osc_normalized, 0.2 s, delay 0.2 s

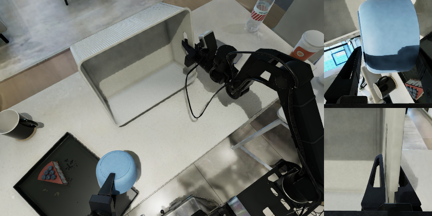R 583 -304 167, 99 11 -5, 11 -99 -1, 8. L 276 133 179, 67 -51 -53, -42 33 -85, 64. Camera 193 34 724, 34 -21 -92, -52 -85 0

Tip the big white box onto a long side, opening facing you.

[-0.028, -0.003, -0.025, -0.003, 0.024, 0.006, 0.91, 0.000, 0.000, 0.000, 0.000, 0.000, 0.000, -0.13]
